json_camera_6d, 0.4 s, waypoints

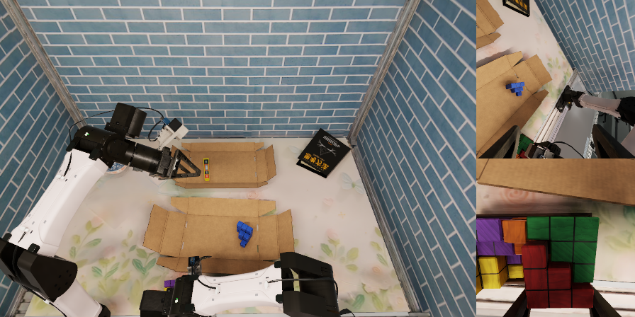R -109 396 758, -3 43 90, 99 -8 7, 53. L -118 36 691, 86 32 40, 45 -11 -88, 73. Camera 895, 0 -64 -77
{"right": {"position": [-0.109, 0.396, 0.758], "rotation": [-0.102, -0.899, 0.427, 0.994, -0.081, 0.067], "gripper": 0.053}, "left": {"position": [-0.118, 0.036, 0.691], "rotation": [0.237, -0.943, 0.234, 0.455, -0.105, -0.884], "gripper": 0.073}}

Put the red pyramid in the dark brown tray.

{"right": {"position": [-0.112, 0.397, 0.758], "rotation": [-0.096, -0.899, 0.428, 0.995, -0.080, 0.056], "gripper": 0.047}, "left": {"position": [-0.118, 0.036, 0.691], "rotation": [0.237, -0.943, 0.234, 0.455, -0.105, -0.884], "gripper": 0.074}}
